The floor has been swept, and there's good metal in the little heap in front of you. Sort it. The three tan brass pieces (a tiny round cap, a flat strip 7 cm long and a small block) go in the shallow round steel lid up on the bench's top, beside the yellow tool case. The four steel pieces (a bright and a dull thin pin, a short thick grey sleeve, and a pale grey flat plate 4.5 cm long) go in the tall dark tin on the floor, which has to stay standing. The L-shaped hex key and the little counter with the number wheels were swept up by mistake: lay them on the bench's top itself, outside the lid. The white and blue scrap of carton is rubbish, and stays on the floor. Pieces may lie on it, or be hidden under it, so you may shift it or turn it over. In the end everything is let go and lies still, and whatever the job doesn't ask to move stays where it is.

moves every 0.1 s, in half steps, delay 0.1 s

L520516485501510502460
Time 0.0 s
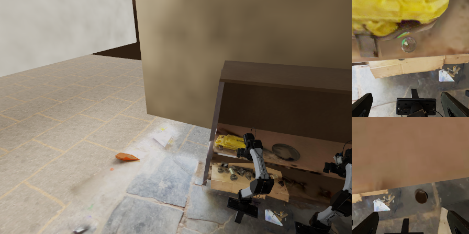C532 R762737452520588543591500458092 L629739488517590540593500463092

L540532469501522504460
L569556447502536506460
L585570433503542508476
L592588430501540508488
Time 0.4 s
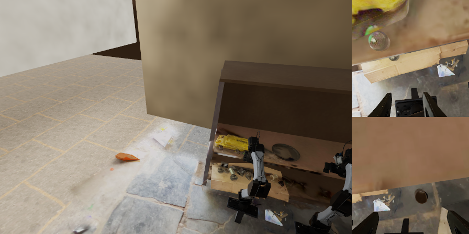C532 R762737452520588543591500458092 L639746482522590537584501446037

L591598437499534509500
L587608451497524510500
L586612460495520510500
L583616465494514508500
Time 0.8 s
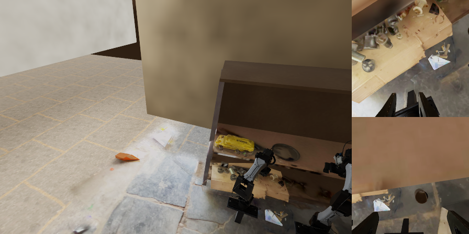C532 R762737452520588543591500458092 L658763471529591529564504423031

L585620469494512508500
L584624467493510511500
L584624467493510511500
L583622463496508508500
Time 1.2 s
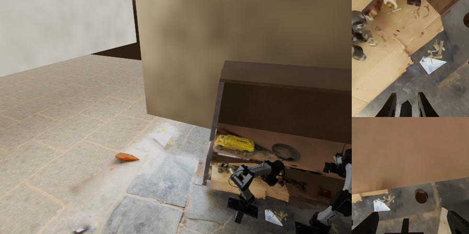C532 R762737452520588543591500458092 L675784465530593522553503415031

L582620461498506507500
L579622458498504507500
L577622459500502506500
L574624458501502502500
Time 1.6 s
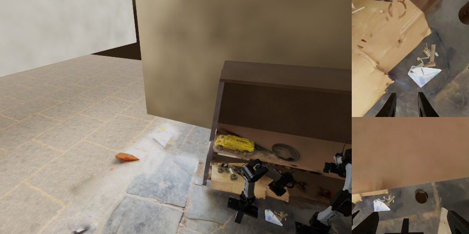C532 R762737452520588543591500458092 L693804458531593518546502411031

L573624454500502500500
L569628455502502499500
L570626457501502497500
L574616468502500493500
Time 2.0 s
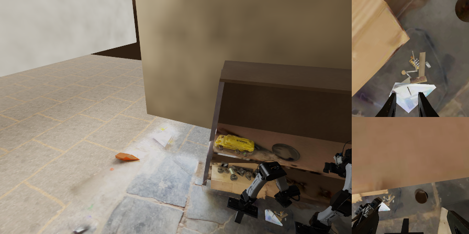C532 R762737452520588543591500458092 L706827449533593516541501409031

L581604479503498490500
L566584494504498492500
L550570504502498495500
L532536508503496497500
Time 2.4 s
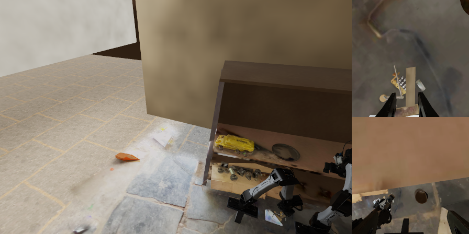C532 R762737452520588543591500458092 L715845445535592516540500408031

L523514507
L522498507502498495500
L520496508502498495500
L515498507
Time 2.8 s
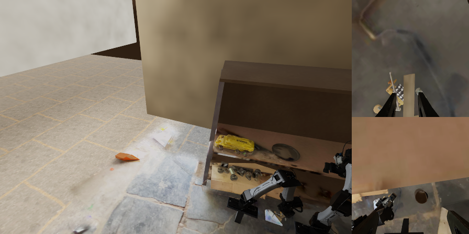C532 R762737452520588543591500458092 L717849446535592516540500408031

L516498505
L516498503
L514498504
L515498506
L515498506
L515498506
L515498506
L515498506
L512498504
L508500504
L503500503
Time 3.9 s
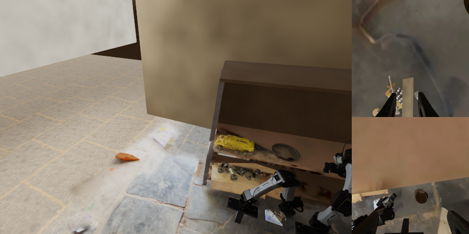C532 R762737452520588543591500458092 L719848446537592516541500409031

L503502501
hold
L505506502
L510510503
L510510503
L508512506
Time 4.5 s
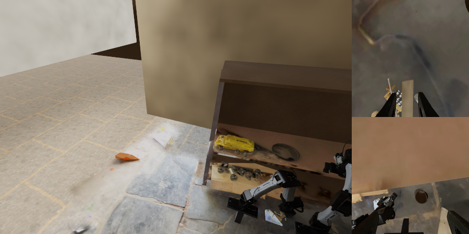C532 R762737452520588543591500458092 L719850446537592516541500409031

L508512506
L508512506
L506510506
L507510508
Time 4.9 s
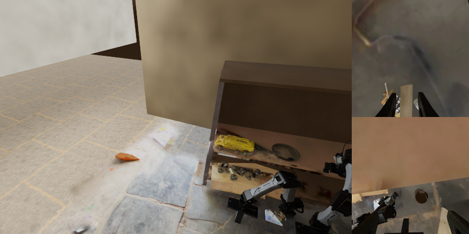C532 R762737452520588543591500458092 L720852446537592516541500409031

L507510508
L505510509
L503506508
L503502508
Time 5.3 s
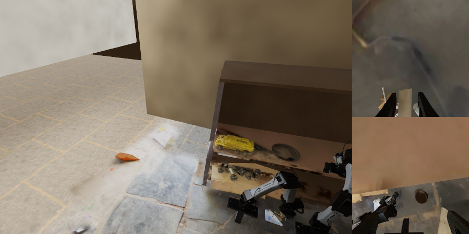C532 R762737452520588543591500458092 L721853446537592516541500409031

L503500508
L503500508
L503500508
L503500508
L501502508
L498502505
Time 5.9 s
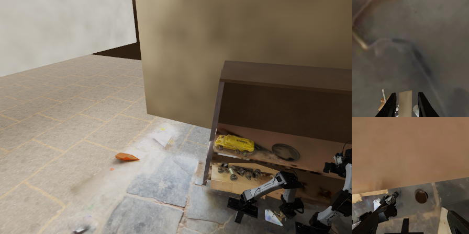C532 R762737452520588543591500458092 L722853446537591517541500409031

hold
hold
L498500501500500500470
L498500501500500500470
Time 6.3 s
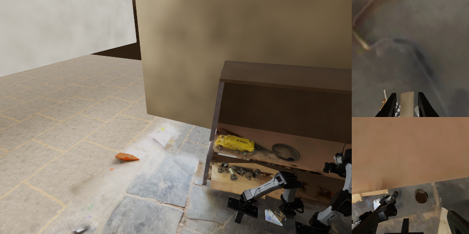C532 R762737452520588543591500458092 L722853447537591517541500409023

L498500501500500500485
L498502501500500500486
L498502501500500500486
hold
hold
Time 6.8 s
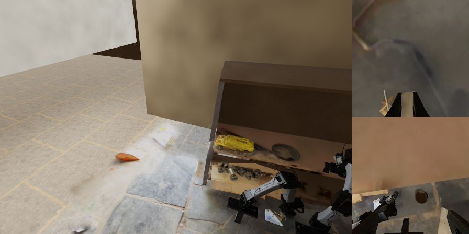C532 R762737452520588543591500458092 L722853447537591517541500409016

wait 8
R500500500500500500460 L493482498
R500500500500500500460 L488464496
R500500500500500500460 L483426493503502501490
R500500500500500500469 L487390494
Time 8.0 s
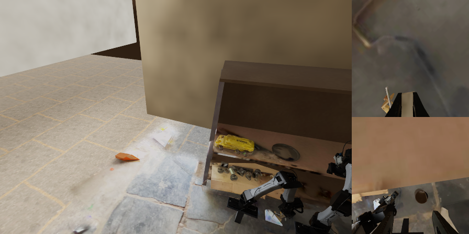C532 R762737452520588543591500458047 L719853447535592517541501409016

R500500500500500500481 L511346501508510491490
R500500500500500500495 L523322505511520488490
L525316512517526488490
L532314519520530489490
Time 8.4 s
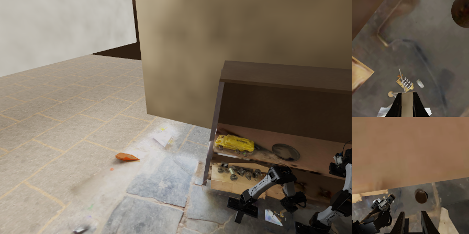C532 R762737452520588543591500458023 L717832447534593517536504407016

L540308524521532487490
L544300525522532484490
L537296521523532481490
L528298520523532481490
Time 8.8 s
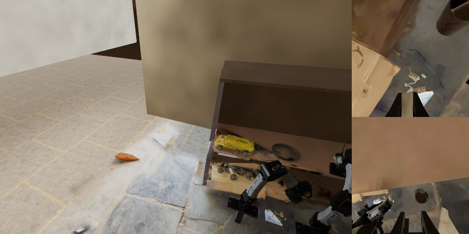C532 R762737452520588543591500458023 L720806451537591520522512403016

L520298521523532481490
L517298524525530479490
L512298530525530479490
L507298538527528480490
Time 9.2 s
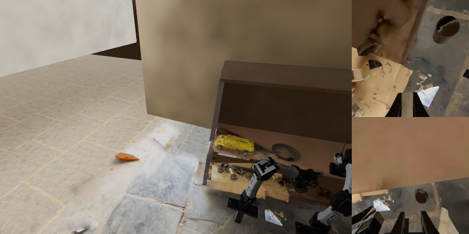C532 R762737452520588543591500458023 L722778454544587523508521403016

L509306556529526480490
L509314571531526479490
L510338598531526481490
L515362613529528486490
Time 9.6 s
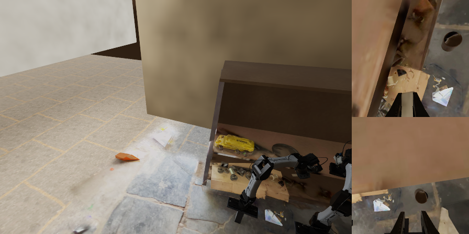C532 R762737452520588543591500458023 L725750466554579529501535406016

R479520494493480492500 L522402626527528493490
R461540490485460486500 L531434627524530496490
R444556483480440477500 L534456630520530497490
R437554483481430470500 L536462629520530495490
